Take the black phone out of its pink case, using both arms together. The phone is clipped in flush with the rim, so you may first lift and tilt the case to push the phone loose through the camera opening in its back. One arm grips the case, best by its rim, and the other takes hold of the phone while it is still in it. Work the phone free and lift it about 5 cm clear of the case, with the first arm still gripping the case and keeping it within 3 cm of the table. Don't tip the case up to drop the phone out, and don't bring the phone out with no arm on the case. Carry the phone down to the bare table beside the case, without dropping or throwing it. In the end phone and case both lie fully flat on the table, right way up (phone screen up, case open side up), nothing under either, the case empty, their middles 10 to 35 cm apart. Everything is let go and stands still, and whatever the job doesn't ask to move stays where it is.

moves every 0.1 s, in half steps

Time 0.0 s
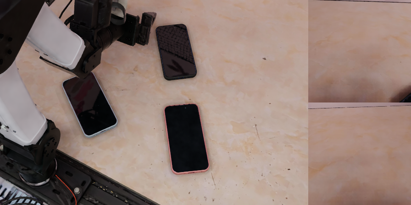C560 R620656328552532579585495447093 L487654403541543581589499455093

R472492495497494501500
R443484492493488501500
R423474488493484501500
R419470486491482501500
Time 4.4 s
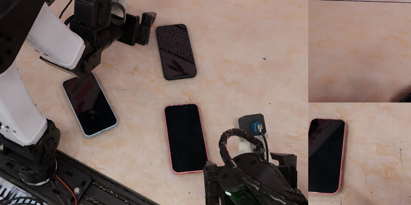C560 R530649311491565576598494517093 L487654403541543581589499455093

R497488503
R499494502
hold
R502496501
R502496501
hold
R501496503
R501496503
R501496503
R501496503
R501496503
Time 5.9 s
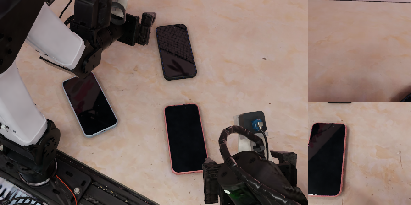C560 R530648312491564576599494516093 L487654403541543581589499455093

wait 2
R479518513
R459534526500502500500
R455532529
R446528536504504506500
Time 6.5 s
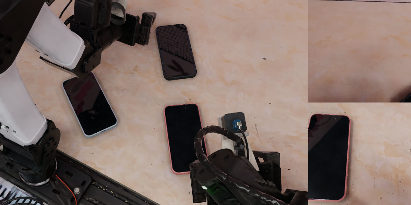C560 R526655314494567574598491516093 L487654403541543581589499455093

R441518543509504510500
R445514538509504510500
R453520535508504508500
R461516531508504508500
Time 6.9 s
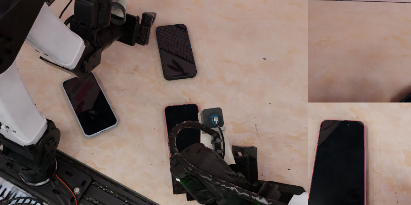C560 R519659319494566575599492515093 L487654403541543581589499455093

R461516531506504507500
R471512523504502506500
R477510519504502506500
R482510517504502506500
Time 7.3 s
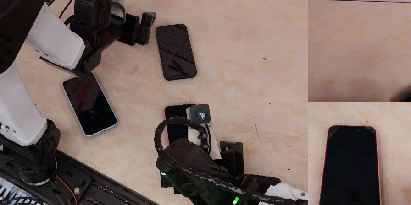C560 R514662322494565576599493514093 L487654403541543581589499455093

R485514515505502504500
R488514514
R492512514
R493512512
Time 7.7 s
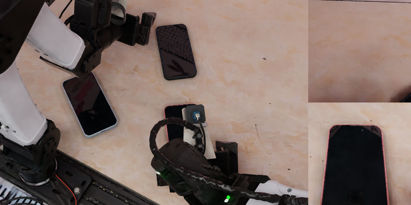C560 R513665324495565576599493513093 L487654403541543581589499455093

R495512513
R497512512
R500508511
R501504509
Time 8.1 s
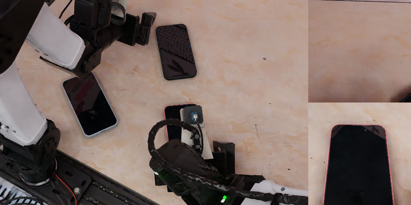C560 R512666324494564577599493513093 L487654403541543581589499455093

R500502506
R500502504
R501502503
R502504505
R502504505
R502504505
R503504503
R502504505
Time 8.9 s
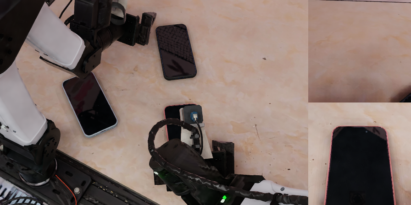C560 R512666325494564577599494513093 L487654403541543581589499455093

R503504503
R503504503
R504504502
R504504502
R504504502
R504504502
R504504502
R505512504
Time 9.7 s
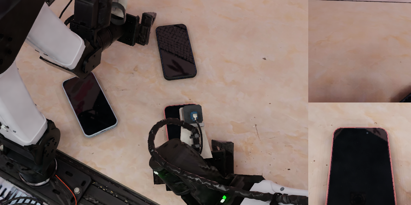C560 R511666325493563577599495513093 L487654403541543581589499455093

R507520505
R507526505
R506526502
R504522500
